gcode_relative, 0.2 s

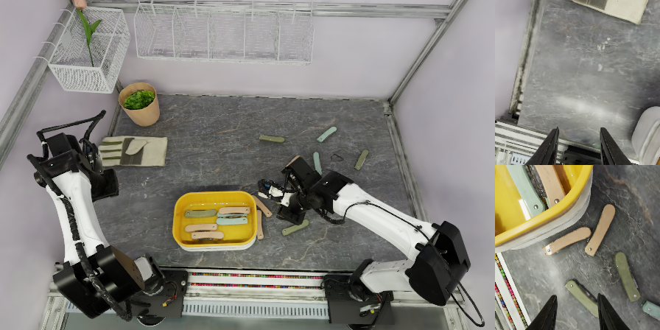R 197 -72 124, 7 35 -93, 93 -37 -6, 40. L 215 427 192, 23 8 -97, 31 -95 0, 40. Camera -96 43 936, 48 -1 -88, 2 -100 2

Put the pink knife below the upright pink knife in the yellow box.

T1 G91 G1 X14.6 Y-5.5 Z-44.4 A8.4 B0.8 C-7.4 S40.9
T2 G91 G1 X0.0 Y0.0 Z0.0 A0.0 B0.0 C0.0 S39.6
